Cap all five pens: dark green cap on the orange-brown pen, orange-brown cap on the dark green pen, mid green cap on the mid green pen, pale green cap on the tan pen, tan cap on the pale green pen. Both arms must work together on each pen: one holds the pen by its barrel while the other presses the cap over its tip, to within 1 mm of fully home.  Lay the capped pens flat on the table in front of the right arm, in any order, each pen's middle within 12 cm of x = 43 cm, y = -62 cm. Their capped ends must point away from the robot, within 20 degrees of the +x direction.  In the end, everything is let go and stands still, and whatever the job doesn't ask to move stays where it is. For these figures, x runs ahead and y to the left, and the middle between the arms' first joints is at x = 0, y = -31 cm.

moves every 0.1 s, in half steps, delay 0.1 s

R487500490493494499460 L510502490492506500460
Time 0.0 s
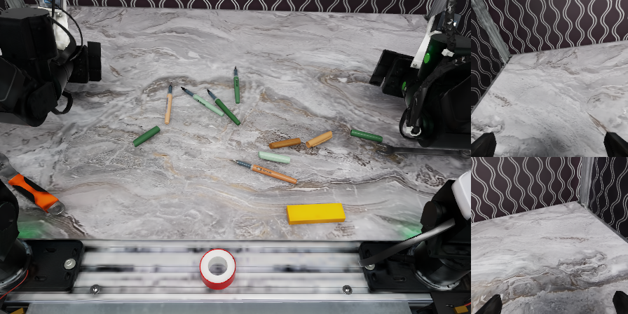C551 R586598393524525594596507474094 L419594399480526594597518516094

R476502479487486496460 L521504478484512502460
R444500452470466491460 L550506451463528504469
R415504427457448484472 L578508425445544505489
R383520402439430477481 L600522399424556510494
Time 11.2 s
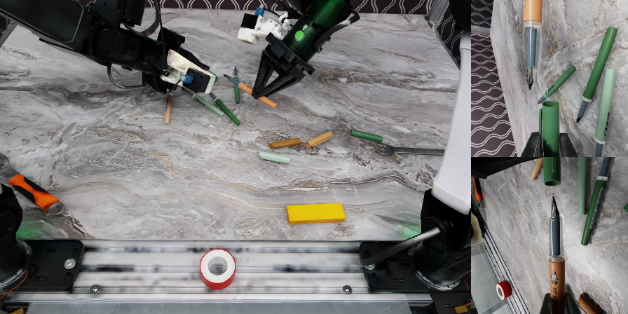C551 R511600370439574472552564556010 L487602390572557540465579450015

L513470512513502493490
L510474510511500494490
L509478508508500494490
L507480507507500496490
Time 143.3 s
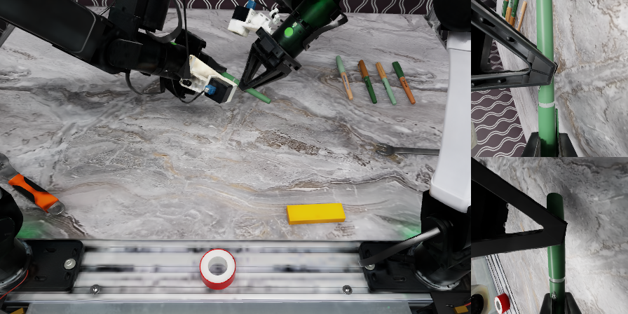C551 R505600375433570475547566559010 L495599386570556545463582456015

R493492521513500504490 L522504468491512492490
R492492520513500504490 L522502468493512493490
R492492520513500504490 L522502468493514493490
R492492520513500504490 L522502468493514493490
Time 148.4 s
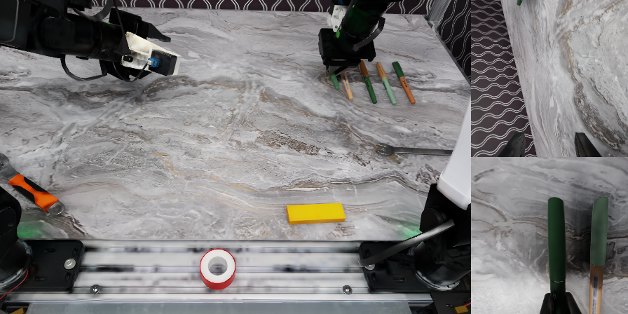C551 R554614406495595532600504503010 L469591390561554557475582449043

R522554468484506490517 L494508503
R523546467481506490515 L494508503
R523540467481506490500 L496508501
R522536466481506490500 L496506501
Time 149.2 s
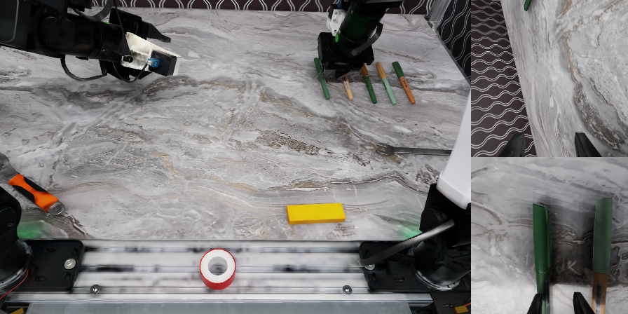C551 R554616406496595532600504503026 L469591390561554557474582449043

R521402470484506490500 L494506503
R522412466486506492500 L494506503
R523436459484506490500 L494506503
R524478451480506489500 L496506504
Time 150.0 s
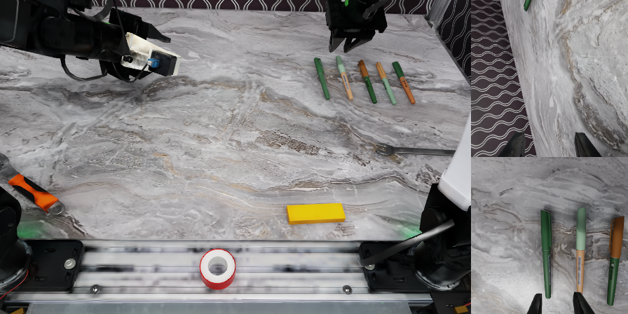C551 R554599406496595530600503503026 L469591390561554557474582449043

R519504471487506490500 L497506503
R521504473487506490500 L497506503
R519504474489506492500 L494506503
R519504474489506492500 L497506503
R519504474489506492500 L497506503
R519504474489506492500 L497506503
R519504474489506492500 L497506503
R518504476489504492500 L496506501
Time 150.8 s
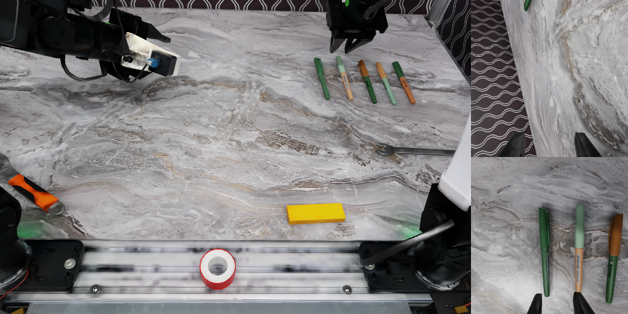C551 R555599405497596529600502502026 L469591390561554557474582449043

R514502480491504495500 L497506503
R510500487494502497500 L497504503
R505498491 L497504503
R506498494
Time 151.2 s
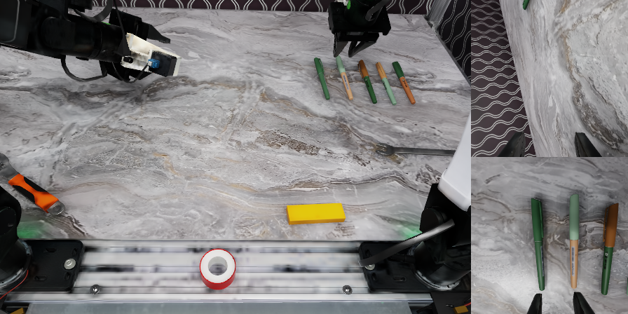C551 R556600403500597526600500501026 L469591390561555557474582449043

R503496494
R503498494
R504496496
R503496497
R503496497
R503496497
R503498497
R503498497
R503498497
R503498497
R503498497
R503498497
R503498497
R503498497
R503498497
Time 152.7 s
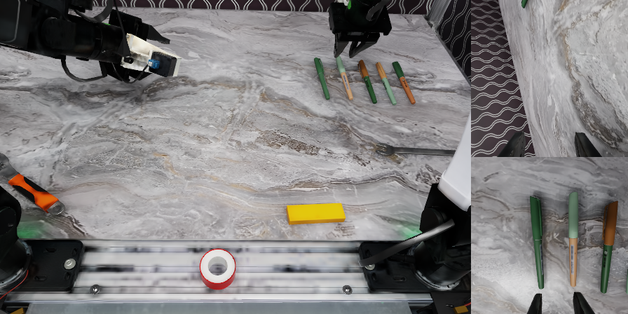C551 R557600403500597525600500501026 L468592390560555558474582449043

hold
hold
hold
hold
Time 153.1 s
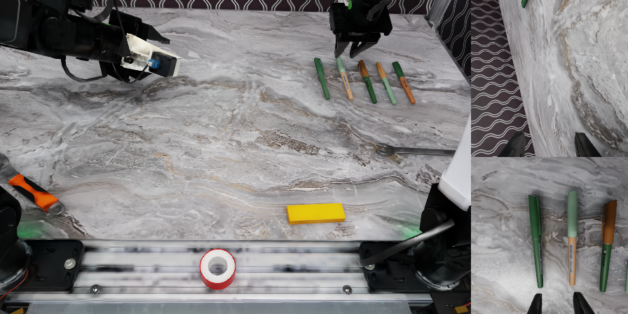C551 R557600403500597525600500501026 L468592390560555558474582449043

hold
hold
hold
hold
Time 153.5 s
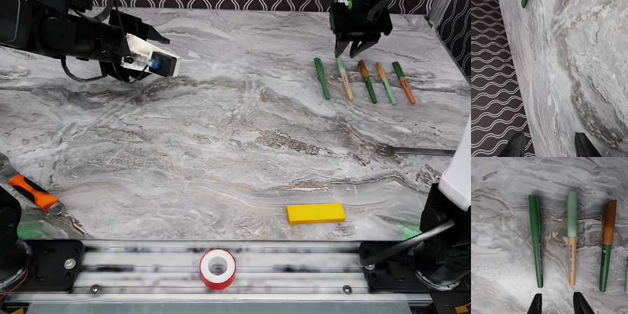C551 R557600403500597525600500501026 L468592390560555558474582449043

done
